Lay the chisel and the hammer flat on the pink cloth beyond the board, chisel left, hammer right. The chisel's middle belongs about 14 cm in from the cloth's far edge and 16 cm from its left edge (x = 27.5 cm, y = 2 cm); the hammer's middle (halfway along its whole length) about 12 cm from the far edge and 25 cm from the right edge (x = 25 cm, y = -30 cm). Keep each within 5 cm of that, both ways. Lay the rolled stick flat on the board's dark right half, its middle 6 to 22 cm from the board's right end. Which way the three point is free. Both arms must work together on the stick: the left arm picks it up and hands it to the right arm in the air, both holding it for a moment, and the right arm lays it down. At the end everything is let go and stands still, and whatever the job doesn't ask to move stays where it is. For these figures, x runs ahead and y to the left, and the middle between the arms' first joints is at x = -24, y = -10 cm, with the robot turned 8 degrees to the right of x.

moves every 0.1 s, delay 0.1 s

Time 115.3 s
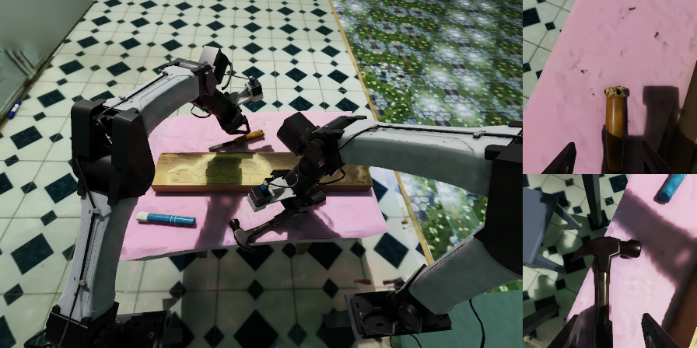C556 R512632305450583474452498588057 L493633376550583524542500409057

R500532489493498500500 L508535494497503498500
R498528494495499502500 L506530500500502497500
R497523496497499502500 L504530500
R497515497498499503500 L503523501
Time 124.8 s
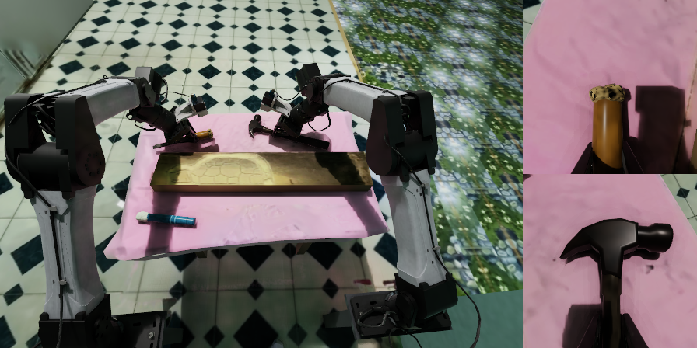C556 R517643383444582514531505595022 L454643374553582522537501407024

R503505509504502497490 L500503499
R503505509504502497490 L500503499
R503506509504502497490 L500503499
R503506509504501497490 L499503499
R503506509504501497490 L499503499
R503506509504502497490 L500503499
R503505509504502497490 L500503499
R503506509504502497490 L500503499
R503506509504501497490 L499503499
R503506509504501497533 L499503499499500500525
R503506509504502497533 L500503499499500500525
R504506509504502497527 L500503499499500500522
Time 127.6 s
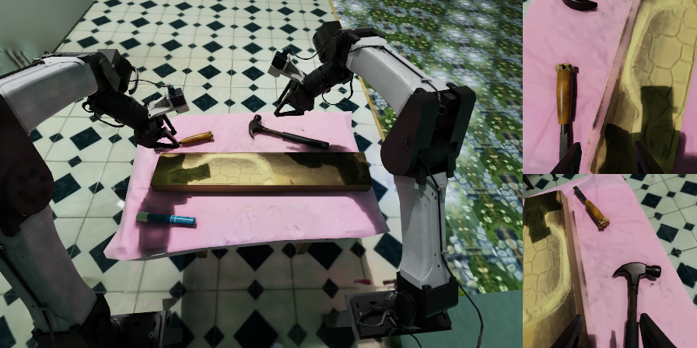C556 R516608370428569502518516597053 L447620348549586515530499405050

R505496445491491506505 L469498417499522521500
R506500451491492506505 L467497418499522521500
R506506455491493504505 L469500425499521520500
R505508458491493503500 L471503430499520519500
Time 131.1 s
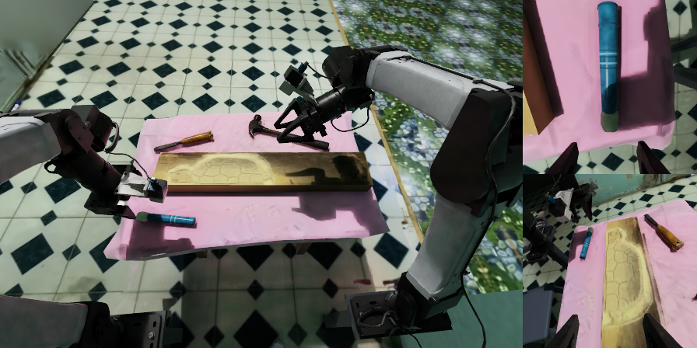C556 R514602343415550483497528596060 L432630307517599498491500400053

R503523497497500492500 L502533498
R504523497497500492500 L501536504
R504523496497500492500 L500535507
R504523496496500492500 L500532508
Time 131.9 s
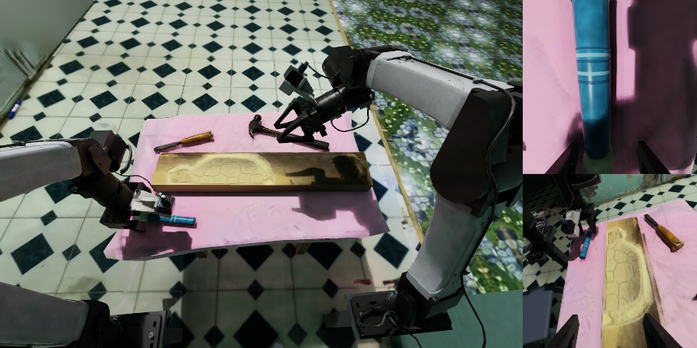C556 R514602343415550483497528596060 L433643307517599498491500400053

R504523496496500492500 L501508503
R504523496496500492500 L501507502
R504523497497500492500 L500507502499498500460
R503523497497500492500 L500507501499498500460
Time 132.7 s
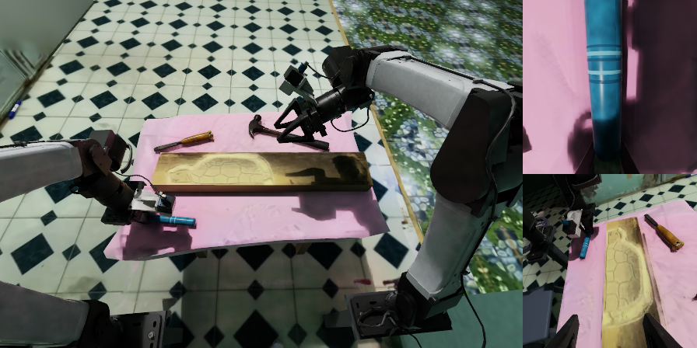C556 R514602343415550483497528596060 L433643307517599500491501400019

R504523497497500492500 L500492503500498500490
R503523497497500492500 L500477506501498500490
R503523497497500492500 L501456505
R503523497497500492500 L502438506503498500490
R504523496497500492500 L511434507504497499490
R504523496496500492500 L519439505504496498490
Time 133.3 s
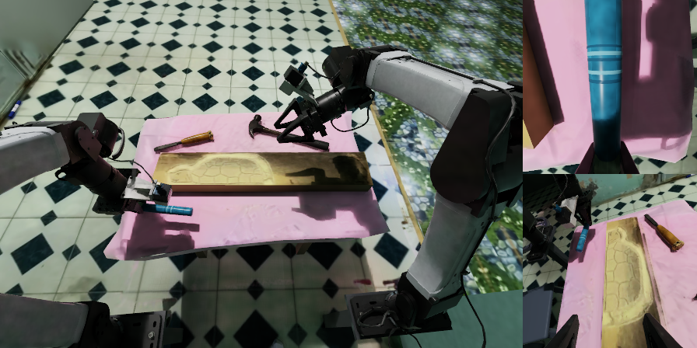C556 R514602343415550482497528596060 L433627311516598506491508401019

R504522497497500492500 L536460514503494498490
R504521498497501493500 L548476526504493498490
R504521498497501493500 L558488538506491498490
R504521498497501493500 L561494546508489498490
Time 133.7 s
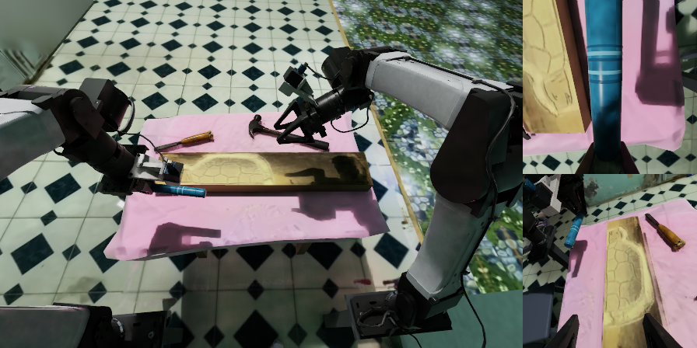C556 R514602343416550482497529596060 L448616316517598511490513401019

R504519498498500493500 L557496550510487498490
R504519498498500493500 L554494551512487497490
R504519498498500493500 L547493549512488497490
R504519498498501493500 L542494546511489497490
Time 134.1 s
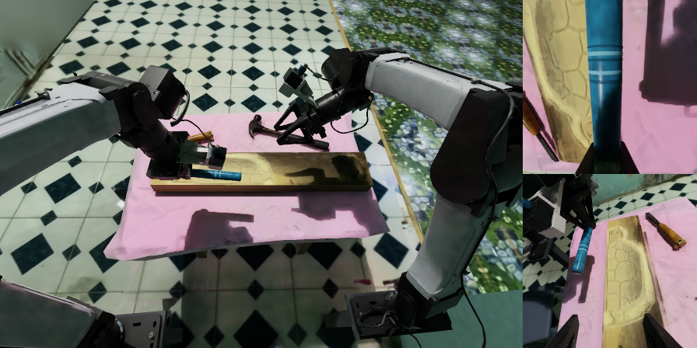C556 R514602343416550482497529596060 L465616327517597519495520402019

R504519498498501493500 L536495541510490498490
R504519498498500493500 L532495537509491498490
R504517498498500493500 L525496531508493498490
R504517499498500493500 L520496527507494497490
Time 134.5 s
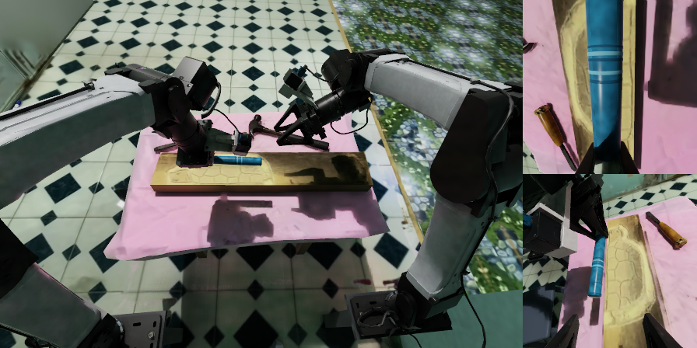C556 R514603343416551482497529596060 L476615335516595526500527404019

R503516499498500493500 L513497521506495498490
R503516499498500493500 L509498518505495498490
R503517499498500493500 L506502514503497499490
R504516499498500493500 L504506511502499499490
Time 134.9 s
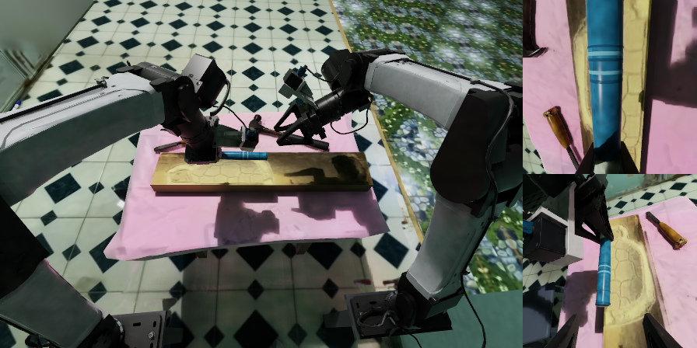C556 R514603343416551482497529596060 L477615336515595528501528404019

R504517499498500493500 L504506511
R504516499498500493500 L505506511
R503516499498500493500 L505506510
R504516499498500493500 L504506510
R504517499498500493500 L504506510
R503517499498500493500 L504506510
R503517499498500493500 L504506510
R504517499498500493500 L504506509
R504517499498501493500 L504506510
R504516499498500493500 L504506510
R504517499498500493500 L504506510
R504517499498500493500 L504506510
R504517499498500493500 L504506510
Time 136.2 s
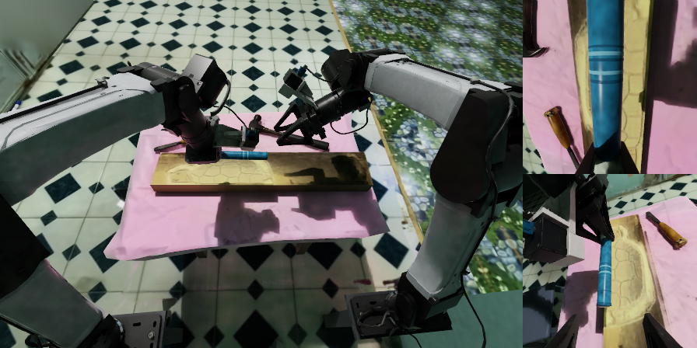C556 R514603343416551482497529596060 L477615337515595528501529404019

R504516499498500493500 L503505508
R504517499498500493500 L502502506
R504516499498500493500 L501499504
R504517499498501493500 L501499502
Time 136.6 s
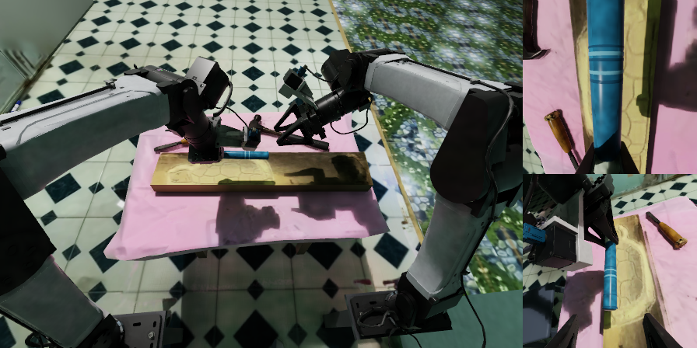C556 R514603343416551482497529596060 L478617339515594529502529404019

R504517499498500493500 L500499502
R504517499498500493500
R504516499498500493500
R504516500498500493500
R503516499498500493500
R504516499498500493500
R504516499498501493500
R504516499498500493500
R498523497499501490500
R493529494501502487500
R487539491500502485500
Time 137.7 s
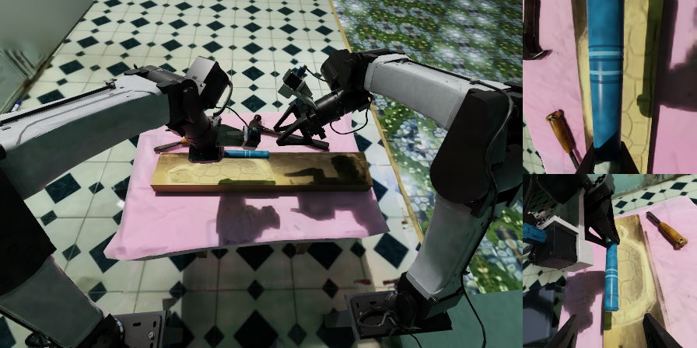C556 R512605341417552481497530595060 L478617339516594529502530404019

R485544492500503483500
R487544498500504485500
R490543502501505487500
R495538504501505489500
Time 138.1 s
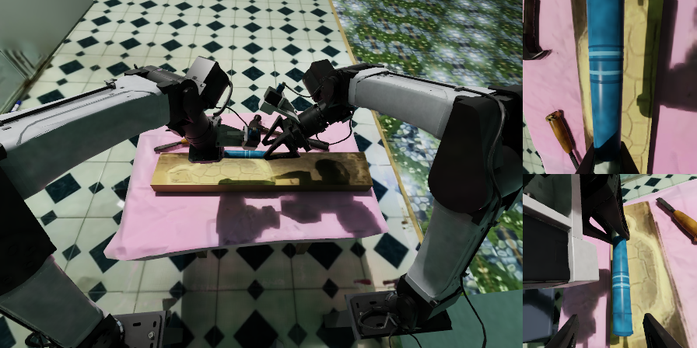C556 R506612337421557480498531595060 L478617339516594529502529404019

R497534505501505491500
R501528506501504492500
R503525505500504492500
R505522505500503491500
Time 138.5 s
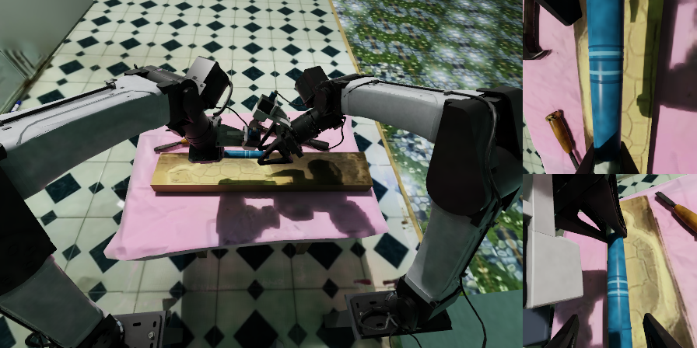C556 R504615337420558482500530595060 L478617339516594529502529404019

R505523503500503491500
R503516502499501495500
R500508501499500499500
R500509501
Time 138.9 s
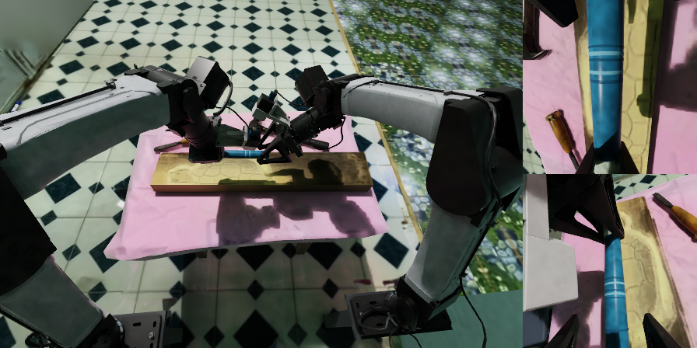C556 R504615338420558482500530595060 L478617339516594529502530404019

R500510501
R501511502499501497500
R502512503499501497500
R502513503499501496500
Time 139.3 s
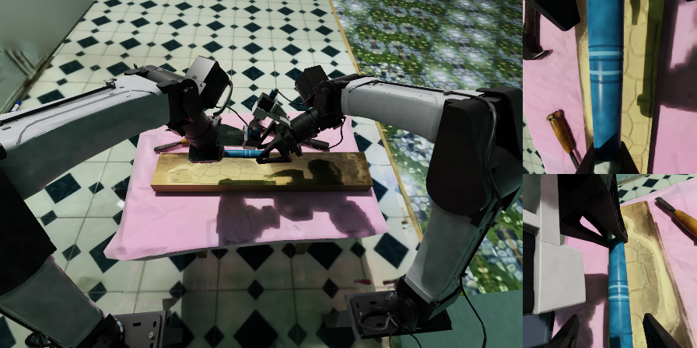C556 R503614337419556481499531595060 L478616339516594530502530405019

R503513503500501496500
R503514503500501496500
R503514503500501496500
R503514503500501495500
R503514503500502495500
R503514503500502495500
R503514503500501495500
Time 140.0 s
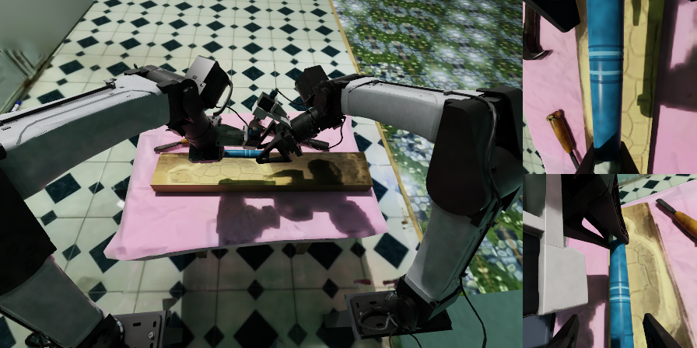C556 R503613337419555481498531595060 L478616339516594530502530405019

R503515503500501495500
R503515503500501495500
R503515503499502495500
R503515503499502495500
R503515503499501495500
R503515503500501495500
R503515503500501495500
R503515503499502495500
R504515503499502495500
R503514503499501495500
R503515503499501495500
R503515503499501495500
R504515503499502495500
R506520506499503493500
R508525510499504490500
R508527510500504491500
R508529511500503491500
R507529509500503491500
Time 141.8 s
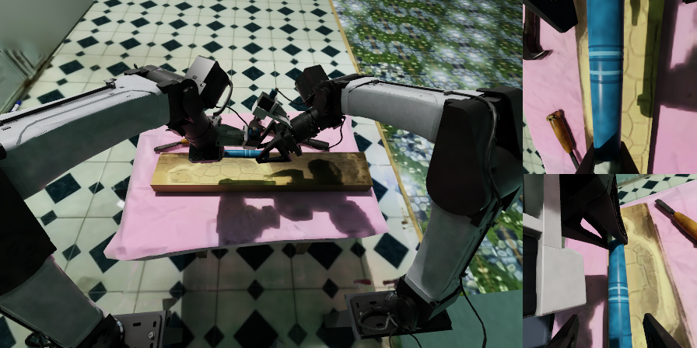C556 R503613338419555481499530595060 L478616339516594530502530405019

R507529508499503491500
R507528508499503491500
R507528508499503491500
R505519504499501495500
R502510501499500498500
R502510501498500497500
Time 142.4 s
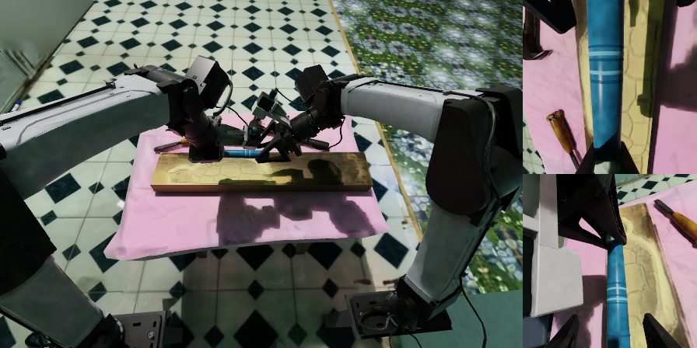C556 R503613338418555481498530595060 L478616339516594530502530405019

R502511501499501497500
R503512502499501496500
R503513502499501496500
R504514503499501495500
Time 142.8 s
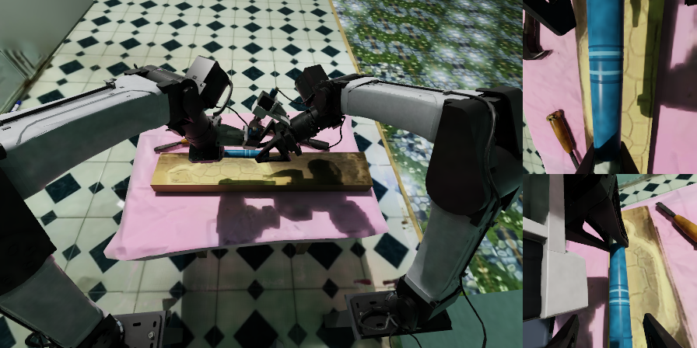C556 R502613337418554481498531595060 L478616339516594530502530405019

R503514503499501495500
R504514503499501495500
R504514503499501495500
R504514503499501495500
R503514503499501495500
R503514503499501495500
R503514503500501495500
R504515502499501495500
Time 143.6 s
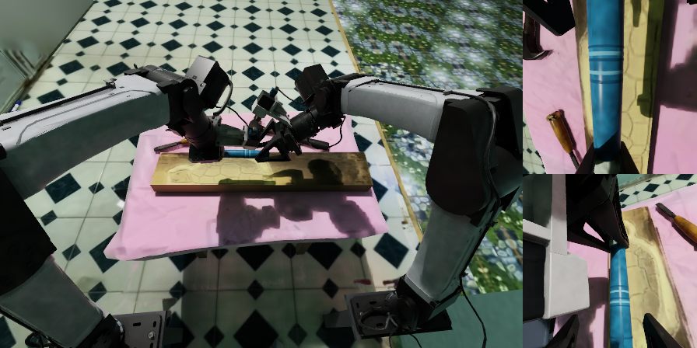C556 R502612337418554480498531595060 L478616339516594530502530405019

R504515502499501495500
R504515503499501495500
R503515502499501495500
R503515502499501495500
R503515503499501495500
R504515503499501495500
R504514503500501495500
R503515503500501495500
R503515503500501495500
R503514503500501495500
R504514503500501495500
R504515503500501495500
R506525505498503493500
R508536506497504491500
R509538507497504491500
R510539507497503491500
R510535506497503491500
R509530505498503492500
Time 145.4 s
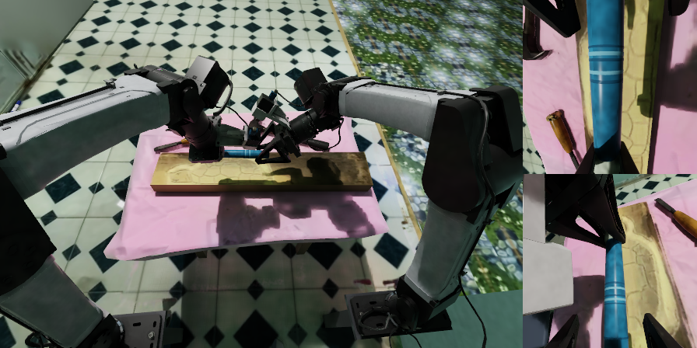C556 R503616338418555480499532595060 L478616339516594530502530405019

R508526504499503493500
R508525503499503493500
R505513501500502495500
R501499500501501498500
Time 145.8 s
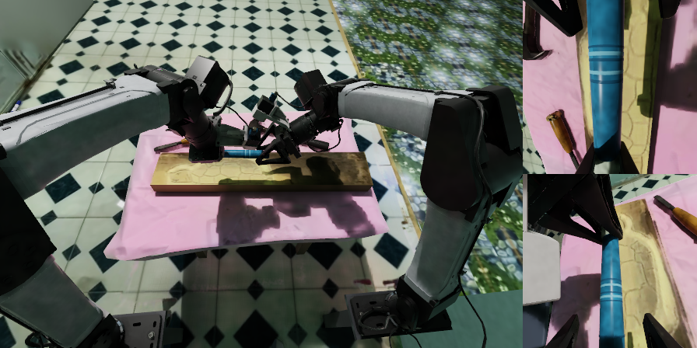C556 R503617338418555481499532595060 L478616339516594530502530405019

hold
hold
R502500501
R503501501
R503502501
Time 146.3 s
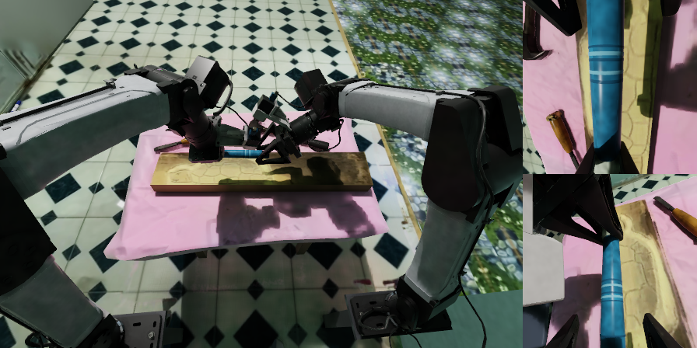C556 R503616338418554481499531595060 L478616339516594530502530405019

R502503501
R502504501
R502504501
R503503501
R502504501
R502504501
R502504501
R503504501
R503504501
R502503501
R502504501
R502504501
R502503501
R502503501
R502504501
R503504501
R502503501
R502504501
R502504501
R503504501
R503503501500501498460
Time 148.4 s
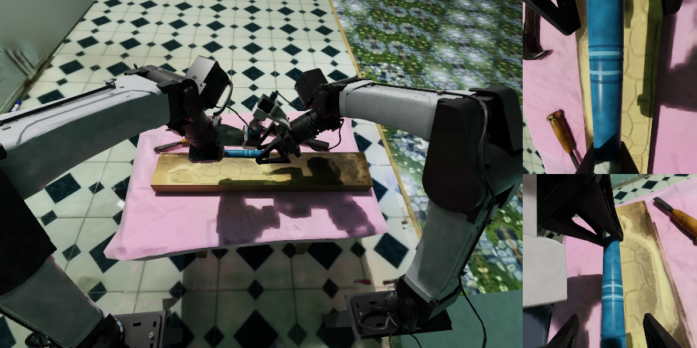C556 R503616338418554481499531595060 L478616339516594530502530405019

R502504501500501498460
R502504501500500498460
R501503500500500498479
R502503500500500498482
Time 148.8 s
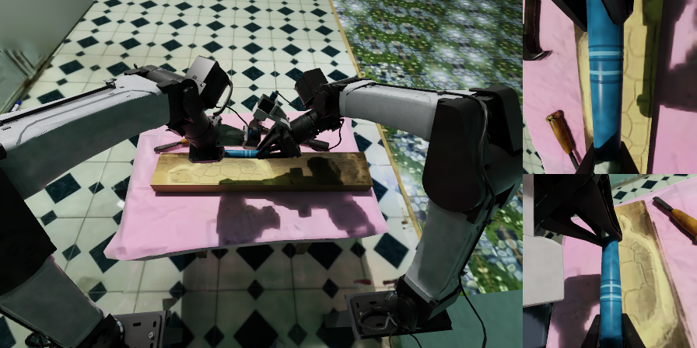C556 R503616339418555481499531595019 L478616339516594529502529404019

R501503500500500498482
R502503501500501498482
R502503501
R502503501
R502503500
R501503500
R501503500 L500500500500499500534
R502503500 L500500500500499500534
R502503501 L500500500500499500527
R502503501
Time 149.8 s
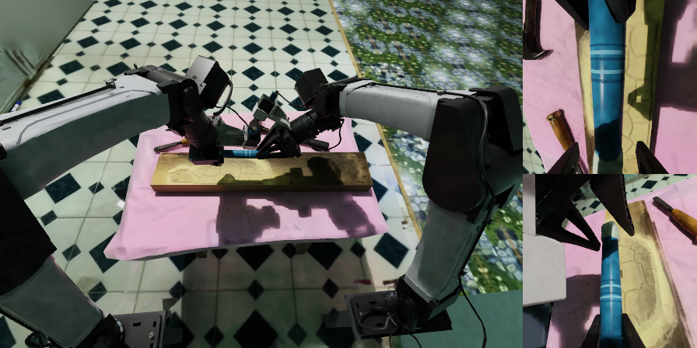C556 R503616339418555481499531595019 L478616339516594530502530405052

R502503501
R502503500
R514502499500500499490 L490497499
R526500497499500500490 L480494499
R546502497502501499490 L467489496
R561504498505502499490 L456485492
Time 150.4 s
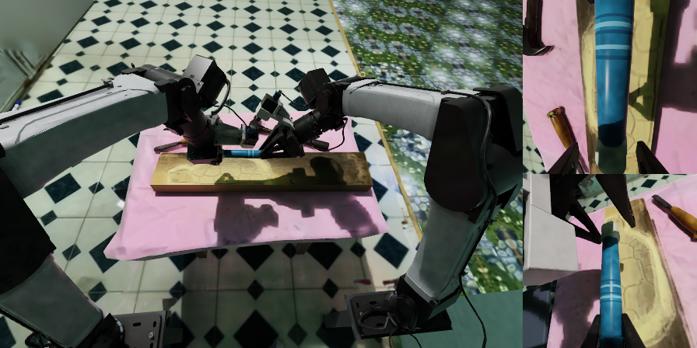C556 R509615340418555483501530595019 L474616341514594530505530405052

R573508496509503498490 L455483484499503500500
R578511495512503497490 L459485478499505499500
R577514493514502496490 L467491475498506499500
R575515494515502495490 L472496473497506499500
